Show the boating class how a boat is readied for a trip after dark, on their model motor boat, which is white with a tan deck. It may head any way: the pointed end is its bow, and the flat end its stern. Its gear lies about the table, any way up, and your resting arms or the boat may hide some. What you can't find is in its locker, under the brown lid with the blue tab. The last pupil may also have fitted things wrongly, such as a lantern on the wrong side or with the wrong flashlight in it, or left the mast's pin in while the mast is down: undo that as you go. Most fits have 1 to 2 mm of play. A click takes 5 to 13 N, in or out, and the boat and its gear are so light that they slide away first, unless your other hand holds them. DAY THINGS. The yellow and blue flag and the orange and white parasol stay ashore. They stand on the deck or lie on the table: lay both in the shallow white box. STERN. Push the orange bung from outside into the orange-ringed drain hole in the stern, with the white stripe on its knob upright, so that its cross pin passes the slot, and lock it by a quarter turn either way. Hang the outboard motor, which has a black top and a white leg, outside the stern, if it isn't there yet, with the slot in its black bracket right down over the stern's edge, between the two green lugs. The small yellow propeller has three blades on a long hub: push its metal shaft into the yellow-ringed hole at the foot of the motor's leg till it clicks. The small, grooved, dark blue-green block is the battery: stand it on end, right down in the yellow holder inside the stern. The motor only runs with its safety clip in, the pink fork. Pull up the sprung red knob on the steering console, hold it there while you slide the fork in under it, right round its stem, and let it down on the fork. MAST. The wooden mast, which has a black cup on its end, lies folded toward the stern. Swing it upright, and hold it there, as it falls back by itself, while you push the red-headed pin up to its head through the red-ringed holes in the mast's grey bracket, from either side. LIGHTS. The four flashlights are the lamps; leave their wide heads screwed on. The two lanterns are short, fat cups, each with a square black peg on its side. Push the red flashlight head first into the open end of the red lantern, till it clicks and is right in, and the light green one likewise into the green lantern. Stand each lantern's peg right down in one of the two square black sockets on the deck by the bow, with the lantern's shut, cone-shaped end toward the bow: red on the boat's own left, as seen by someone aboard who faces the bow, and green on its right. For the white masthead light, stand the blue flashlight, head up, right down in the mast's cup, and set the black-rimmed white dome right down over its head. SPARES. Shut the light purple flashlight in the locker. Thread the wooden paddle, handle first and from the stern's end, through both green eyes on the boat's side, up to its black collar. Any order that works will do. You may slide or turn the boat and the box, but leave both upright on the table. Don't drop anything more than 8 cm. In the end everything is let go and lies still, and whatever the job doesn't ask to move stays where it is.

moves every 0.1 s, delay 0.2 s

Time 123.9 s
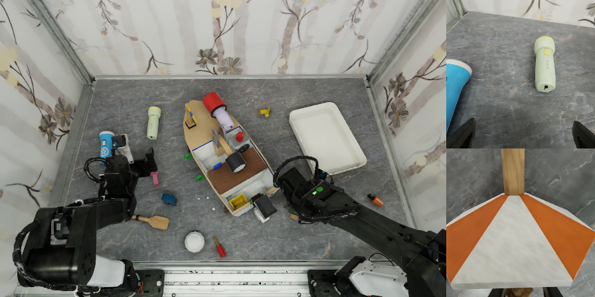C563 R563708306515597519586497449035 L434703347492543590599493512102

R498501506
R499501505
R499501504
R499501504
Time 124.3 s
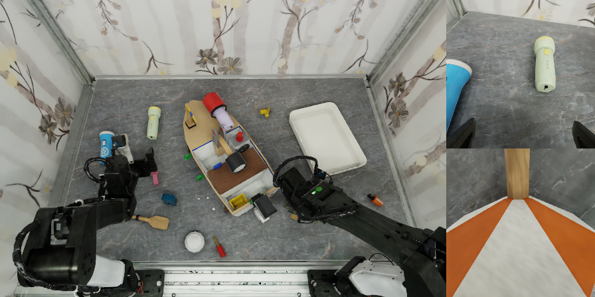C563 R562709307514597519586497449035 L434703347492543590599493512102

R499500503
R498500502
hold
hold
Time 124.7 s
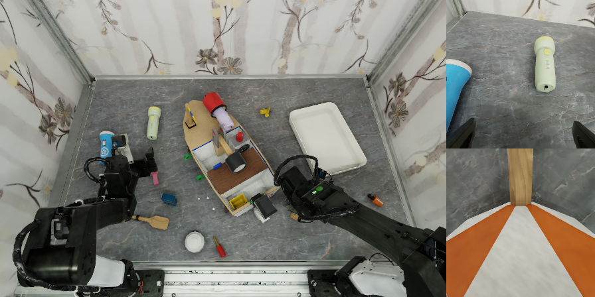C563 R563709308514597520586498449035 L434703347492543590599493512102

hold
hold
hold
hold
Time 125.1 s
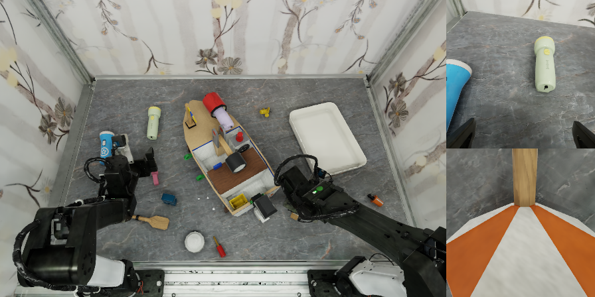C563 R562709308513597520586499450035 L434703347492543590599493512102

R500500500499500500465
R500500500499500500465
R500500500500500500486
R500500500500500500488
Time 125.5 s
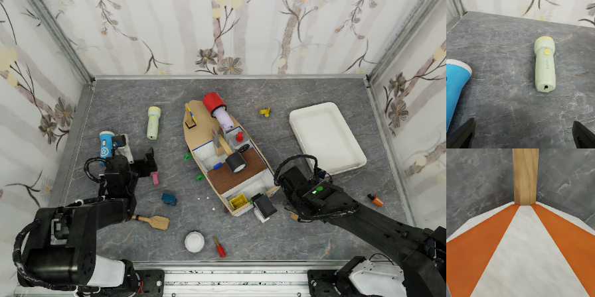C563 R562709308513597520586499450013 L434703347492543590599493512102

R500500500500500500488
R501500500500500500488
hold
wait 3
R500485501
